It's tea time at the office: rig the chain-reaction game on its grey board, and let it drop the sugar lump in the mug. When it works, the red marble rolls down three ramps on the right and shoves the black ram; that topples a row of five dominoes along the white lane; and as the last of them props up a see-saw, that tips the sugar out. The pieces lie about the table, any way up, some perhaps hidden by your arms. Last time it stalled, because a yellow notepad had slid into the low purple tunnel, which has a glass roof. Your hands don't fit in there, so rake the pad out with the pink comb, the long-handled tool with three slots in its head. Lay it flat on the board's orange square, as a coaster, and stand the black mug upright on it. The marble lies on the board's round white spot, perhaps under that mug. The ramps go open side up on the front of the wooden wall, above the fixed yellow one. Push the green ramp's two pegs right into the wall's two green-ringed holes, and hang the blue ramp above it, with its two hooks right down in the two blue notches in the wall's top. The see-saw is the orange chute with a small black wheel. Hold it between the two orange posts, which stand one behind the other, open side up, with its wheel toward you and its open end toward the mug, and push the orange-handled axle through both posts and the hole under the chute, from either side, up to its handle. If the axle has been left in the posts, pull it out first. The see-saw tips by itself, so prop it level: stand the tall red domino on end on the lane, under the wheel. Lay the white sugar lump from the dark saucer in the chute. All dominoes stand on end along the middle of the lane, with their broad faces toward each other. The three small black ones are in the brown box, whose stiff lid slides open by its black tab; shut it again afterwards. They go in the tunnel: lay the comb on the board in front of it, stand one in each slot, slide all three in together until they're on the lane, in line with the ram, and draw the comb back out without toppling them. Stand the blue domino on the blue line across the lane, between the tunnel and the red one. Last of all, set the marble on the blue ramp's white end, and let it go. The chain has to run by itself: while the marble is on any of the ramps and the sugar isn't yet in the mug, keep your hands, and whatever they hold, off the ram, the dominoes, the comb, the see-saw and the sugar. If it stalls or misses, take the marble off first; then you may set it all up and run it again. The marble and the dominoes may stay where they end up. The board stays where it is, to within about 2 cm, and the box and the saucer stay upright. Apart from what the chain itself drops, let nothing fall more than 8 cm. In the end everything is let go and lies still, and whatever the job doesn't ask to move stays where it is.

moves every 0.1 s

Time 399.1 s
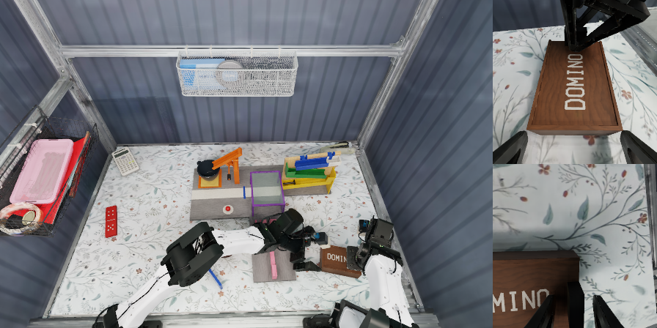C551 R594721324522594528597483480034 L564727330584552483480500402088

L514497498
L513497499
L512498500
L512498500501499499500
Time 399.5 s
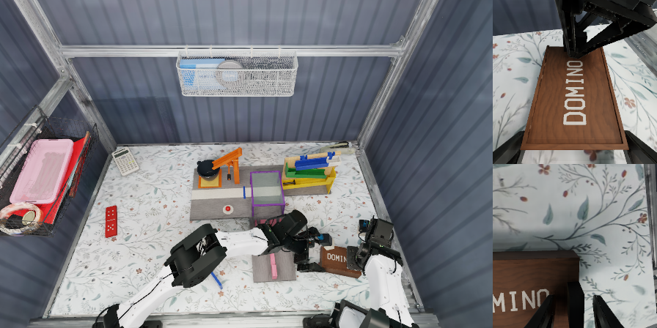C551 R594721324522594528597483480034 L567727329584551483480501402088

L510497500
L507497500
L506495500
L505494501
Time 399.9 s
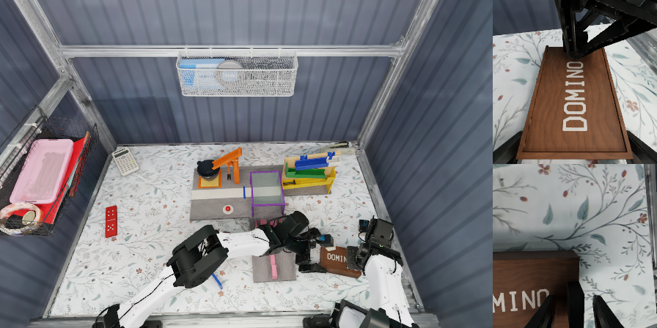C551 R594721324522594528597483480034 L568728329584551483480501402088

L505494501
L504494501
L504494501
L504495500
L504494501
L504494500
L504495500
L504495500
L504494500
L504495500
L504495500
L504495500
L504494501
L504494500
L504495500
L504495500
L504495500
L504495501
L503496501
L503496501
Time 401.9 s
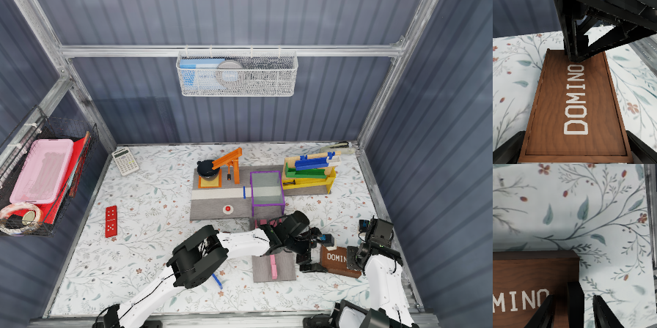C551 R594721324522594528597483480034 L568727329585551484480502402088

L502497500
L502497500
R500500500499500500479 L502497500500500500460
R500500500499500500479 L502497500500500500460
R500499500500500500488 L502497500500500500460
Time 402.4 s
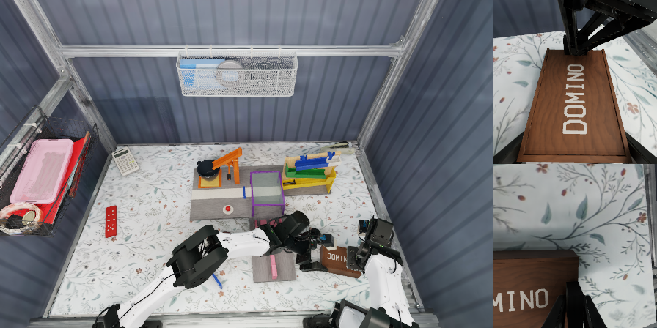C551 R594721324522594527596483480015 L568727329584551484480502402080

L502497500500500500460
L502497500500500500460
L502497500
R508494505502497500500 L502498500
